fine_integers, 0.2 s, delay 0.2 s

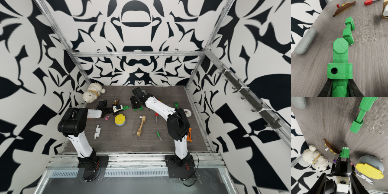R 395 51 152, 36 52 -77, -83 -20 -52, 40. L 411 153 47, 40 -81 -43, -88 -21 -43, 22. Camera -54 -57 801, 63 -1 -78, -1 -100 1
39545,5144,15169,-20182,13975,57,4002,41106,15319,4678,16835,-17290,14519,2173

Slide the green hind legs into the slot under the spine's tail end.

40423,6381,13500,-20248,14002,14,5228,42850,14811,6532,15931,-17772,16060,0
